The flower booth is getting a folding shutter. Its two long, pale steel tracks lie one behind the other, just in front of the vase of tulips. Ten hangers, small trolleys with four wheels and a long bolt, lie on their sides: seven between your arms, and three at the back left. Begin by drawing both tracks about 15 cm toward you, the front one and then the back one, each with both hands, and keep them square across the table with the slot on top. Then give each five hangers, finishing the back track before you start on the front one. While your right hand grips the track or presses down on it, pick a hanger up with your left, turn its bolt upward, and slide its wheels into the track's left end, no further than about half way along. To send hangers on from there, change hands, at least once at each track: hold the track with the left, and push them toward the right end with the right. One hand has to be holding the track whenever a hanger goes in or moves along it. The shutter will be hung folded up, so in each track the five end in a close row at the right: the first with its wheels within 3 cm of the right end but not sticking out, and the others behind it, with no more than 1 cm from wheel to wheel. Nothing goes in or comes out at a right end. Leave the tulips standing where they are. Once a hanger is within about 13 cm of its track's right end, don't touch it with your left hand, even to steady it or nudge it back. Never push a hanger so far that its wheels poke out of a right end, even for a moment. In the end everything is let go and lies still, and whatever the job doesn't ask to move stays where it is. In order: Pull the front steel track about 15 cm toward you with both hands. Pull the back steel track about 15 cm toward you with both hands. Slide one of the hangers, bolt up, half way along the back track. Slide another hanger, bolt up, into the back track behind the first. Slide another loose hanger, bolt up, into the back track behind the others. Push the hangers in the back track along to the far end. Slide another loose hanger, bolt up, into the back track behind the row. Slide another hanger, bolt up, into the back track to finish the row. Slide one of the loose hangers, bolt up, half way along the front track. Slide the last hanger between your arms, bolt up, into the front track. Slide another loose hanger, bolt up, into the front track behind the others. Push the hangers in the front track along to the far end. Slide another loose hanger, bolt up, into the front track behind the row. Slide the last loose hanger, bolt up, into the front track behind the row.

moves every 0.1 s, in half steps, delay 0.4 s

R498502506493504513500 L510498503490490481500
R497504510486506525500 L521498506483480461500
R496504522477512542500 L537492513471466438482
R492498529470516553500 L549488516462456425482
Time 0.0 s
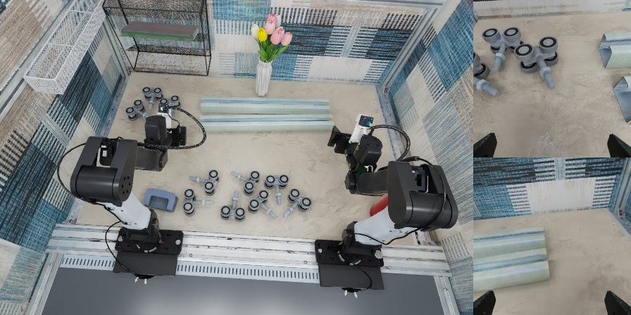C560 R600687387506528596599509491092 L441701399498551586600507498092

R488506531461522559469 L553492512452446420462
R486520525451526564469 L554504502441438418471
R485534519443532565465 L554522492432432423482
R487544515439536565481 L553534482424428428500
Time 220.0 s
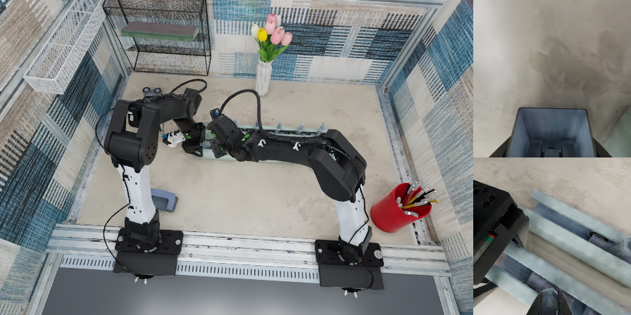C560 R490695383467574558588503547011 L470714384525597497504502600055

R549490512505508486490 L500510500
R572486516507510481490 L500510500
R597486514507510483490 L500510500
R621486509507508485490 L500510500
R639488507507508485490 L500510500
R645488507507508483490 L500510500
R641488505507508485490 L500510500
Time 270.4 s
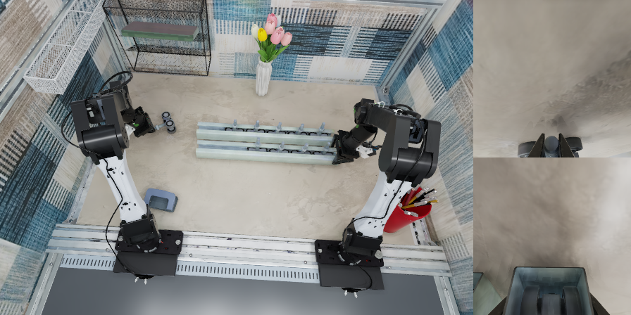C560 R592712375471596504494502400055 L421715407530591528453488588011

R502508500 L544346495575590540490
R502508500 L556356496586604549490
R502508500 L558370501589610557490
R500508500 L555386508593610563490
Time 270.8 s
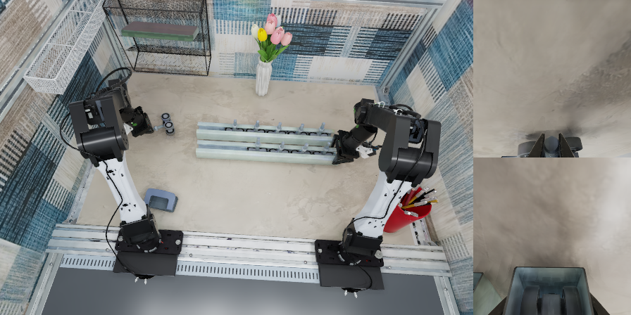C560 R592712375471596504494502400055 L421710403528592526461486591011

R500508500 L551392514598608567490
R502508500 L551402516600604572490
R502508500 L554406520604602574490
R502508500 L556416522609598580490
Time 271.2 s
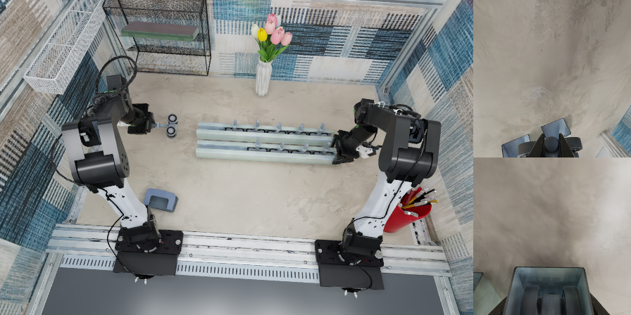C560 R592712375471596504494502400055 L428694396525588541511455589011

R500508500 L556422524613594583490
R500508500 L556430526615588583490
R502508500 L554430528617582583490
R502508500 L549428532614572577490
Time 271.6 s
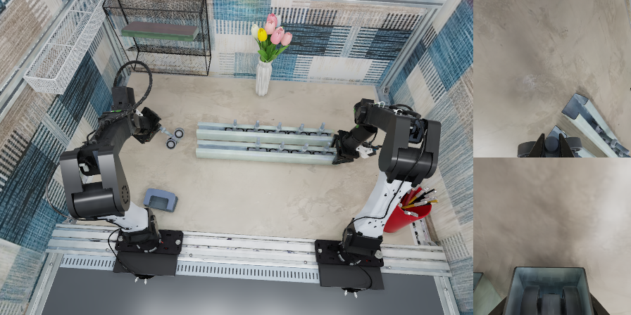C560 R592712375471596504494502400055 L436690390524579556564443552011

R502508500 L547420534612562569490
R500508500 L539418535592546549490
R500508500 L528434526569532533490
R502508500 L518434527552520518490
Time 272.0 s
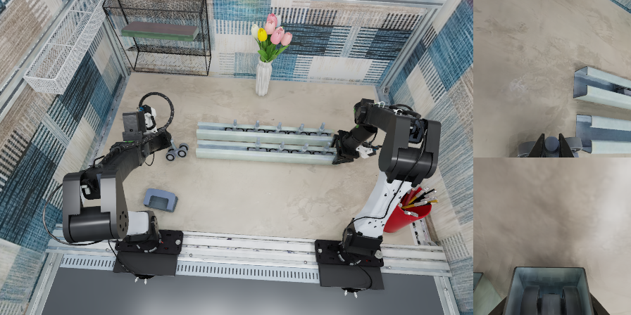C560 R592712375471596504494502400055 L444696384527567569593462500011

R502508500 L512434529543512511490
R502508500 L510432529539510507490
R500508500 L510432529537508505490
R500508500 L510432529536508503490
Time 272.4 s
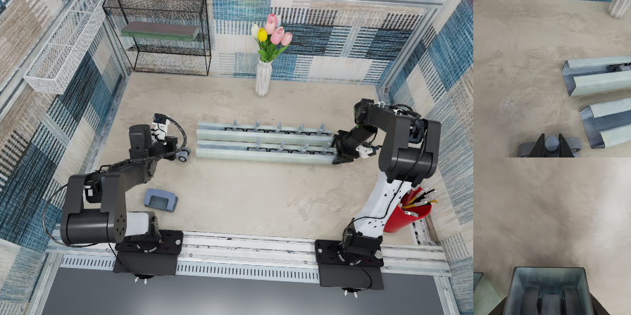C560 R592712375471596504494502400055 L448698383531555578595486472011

R502508500 L510432529536506503490
R502508500 L510434527534506501490
R502508500 L508438525532504501490
R500508500 L504444524528504500490
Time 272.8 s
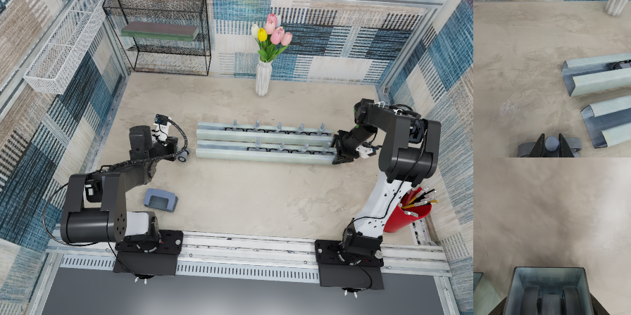C560 R592712375471596504494502400055 L448698383531554578595489470011

R500508500 L502452520524502500490
R502508500 L501462516518500501490
R502508500 L499474512512500499490
R502508500 L499484508508500499490
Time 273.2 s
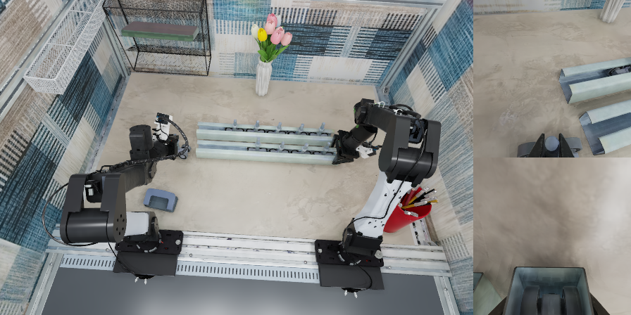C560 R592712375471596504494502400055 L449695385533549581594492467011

R502508500 L498494504
R500508500
R500508500
R500508500 L498504500
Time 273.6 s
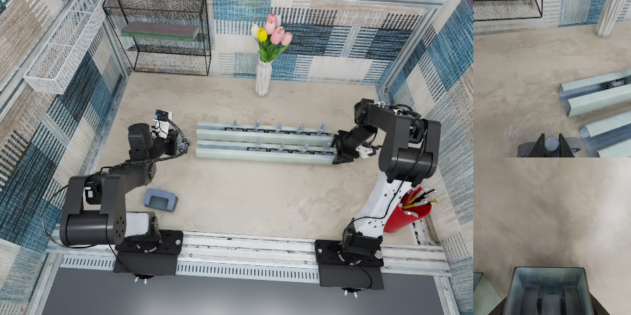C560 R592712375471596504494502400055 L450691386534542584594495465011

R502508500 L498504500
R502508500 L500504498
R502508500 L500504498
R502508500 L500504500
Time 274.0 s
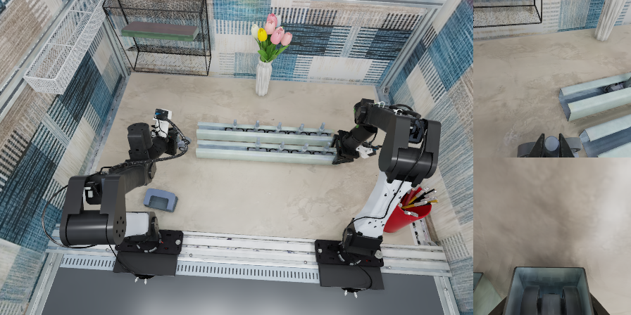C560 R592712375471596504494502400055 L450690387534540585593495465011

R502508500 L500504500
R500508500 L500504500
R500508500 L500504500
R502508500 L500504500
R502508500 L500508502500498498490
R502508500 L502512504504498498490
R500508500 L502522504506498496490
R502508500 L502526504508498495490
R502508500 L502526504510498493490
R502508500 L504520506511498493490
R500508500 L512508505512498495490
R500508500 L518506503508496495490
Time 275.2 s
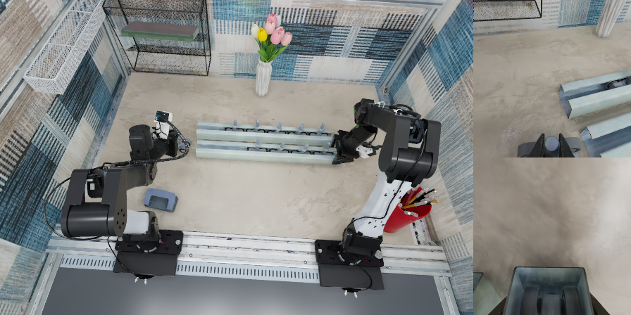C560 R592712375471596504494502400055 L450694387534541584593494465011

R502508500 L528508498
R502508500 L528508496498494498490
R502508500 L526508496496492498490
R500508500 L522510498496490500490
